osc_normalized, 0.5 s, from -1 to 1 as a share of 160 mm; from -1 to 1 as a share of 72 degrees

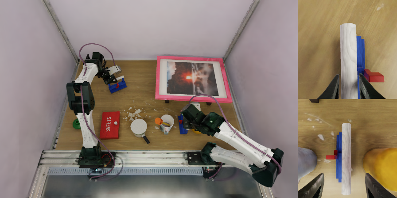R 174 -205 144, 51 2 -86, 1 -100 -1, 41. L 487 242 86, 25 -43 -87, -88 -47 -1, 16. Camera -173 16 950, 51 0 -86, 0 -100 0

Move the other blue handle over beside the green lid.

[0.200, -0.191, 0.182, -0.016, -0.038, 0.055, 0.06, -0.033, 0.006, 0.106, -0.005, 0.011, 0.004, 1.00]
